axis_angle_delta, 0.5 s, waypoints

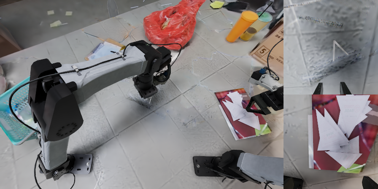R 218 -452 131, -1 0 -100, 32 -95 0, 92. L 292 -3 68, -1 0 -100, -87 -50 1, 25. Camera 58 7 558, 43 0 -90, 2 -100 0

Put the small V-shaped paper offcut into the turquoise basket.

right position: 0.0 0.0 0.0; rotation: -0.19 -0.97 -0.15 0.1; gripper: 9.2
left position: -0.2 -0.7 -1.2; rotation: 0.59 -0.75 0.30 0.7; gripper: 2.6
